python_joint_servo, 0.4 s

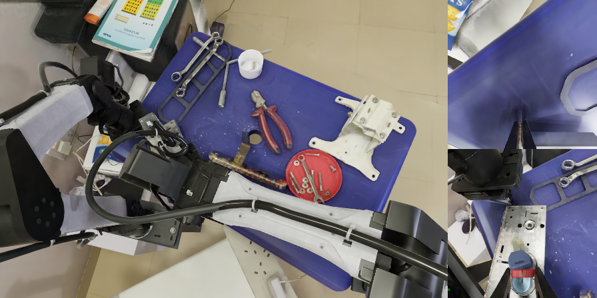R joints 80 127 106 -33 22 31, 157 238 112, 45 49 -75, 68 -73 -6, 23. L joints 19 84 43 -44 9 -19, 230 363 23, 13 -11 -99, 61 -78 17, 3. Camera 33 35 664, 27 16 -95, 20 -97 -10
right.servo_j([1.397, 2.218, 1.854, -0.576, 0.376, 0.547])
right.gripper.move(0.023)
left.servo_j([0.332, 1.467, 0.747, -0.774, 0.154, -0.339])
left.gripper.move(0.003)

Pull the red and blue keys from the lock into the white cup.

right.servo_j([1.396, 2.210, 1.886, -0.617, 0.377, 0.547])
right.gripper.move(0.013)
left.servo_j([0.332, 1.467, 0.747, -0.774, 0.155, -0.339])
left.gripper.move(0.000)
